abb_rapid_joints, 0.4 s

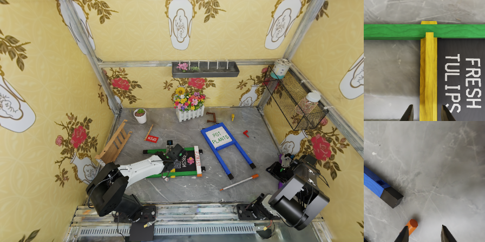R joints -52 69 36 -46 -24 -11, 182 -418 67, 43 14 -89, -54 -76 -38, 35. L joints -47 83 45 -30 -22 -44, 253 131 74, 50 1 -87, 4 -100 1, 31. Camera -140 64 889, 65 0 -76, -1 -100 -1
T_ROB_R: MoveAbsJ [-51.8,68.6,36.0,-45.8,-24.1,-10.8], vmax, fine, tool0;
T_ROB_R: g_MoveTo 34.8;
T_ROB_L: MoveAbsJ [-47.0,83.4,45.4,-30.0,-21.8,-43.7], vmax, fine, tool0;
T_ROB_L: g_MoveTo 31.0;

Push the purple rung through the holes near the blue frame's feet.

T_ROB_R: MoveAbsJ [-61.6,63.6,29.1,-30.2,-15.2,-32.3], vmax, fine, tool0;
T_ROB_R: g_MoveTo 35.4;
T_ROB_L: MoveAbsJ [-47.0,83.3,45.4,-29.9,-21.8,-43.7], vmax, fine, tool0;
T_ROB_L: g_MoveTo 31.4;
